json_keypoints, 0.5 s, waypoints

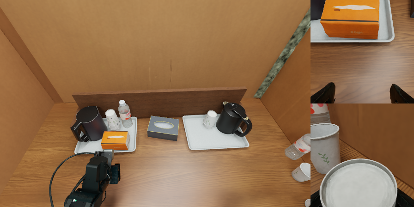R 60 -667 56, 76 -62 -19, -64 -77 -2, 59. L 216 233 153, 71 1 -70, 1 -100 0, 54. Camera -43 31 820, 69 0 -73, -2 -100 -2
{"right": {"points": [-30.8, -592.4, 79.1, 85.4, -636.8, 57.3, 35.1, -697.5, 55.4]}, "left": {"points": [131.0, 232.6, 237.1, 216.8, 196.2, 152.9, 216.1, 270.3, 152.8]}}

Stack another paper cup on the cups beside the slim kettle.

{"right": {"points": [-23.9, -585.4, 125.1, 88.6, -634.6, 103.2, 45.0, -686.7, 102.1]}, "left": {"points": [131.2, 232.6, 237.1, 216.9, 196.0, 152.9, 216.2, 270.3, 152.7]}}
